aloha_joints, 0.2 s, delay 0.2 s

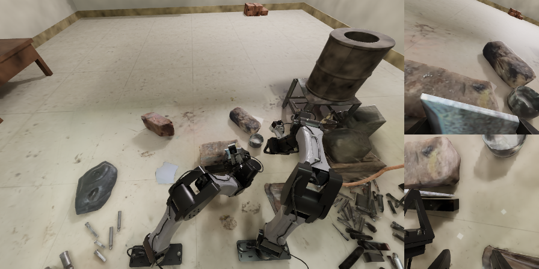R joints -25 100 91 -69 -22 -25, 358 -301 181, 33 27 -91, 9 -96 -26, 42. L joints -58 124 72 27 -58 -41, 398 -149 120, 98 4 -22, 11 -94 32, 83. Camera -87 16 826, 66 -1 -75, -4 -100 -2
[-1.010, 2.158, 1.258, 0.474, -1.010, -0.721, 0.91, -0.430, 1.737, 1.587, -1.212, -0.383, -0.439, 0.45]

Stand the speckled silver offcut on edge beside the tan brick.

[-1.007, 2.218, 1.230, 0.506, -1.021, -0.736, 0.46, -0.430, 1.737, 1.587, -1.212, -0.383, -0.439, 0.45]
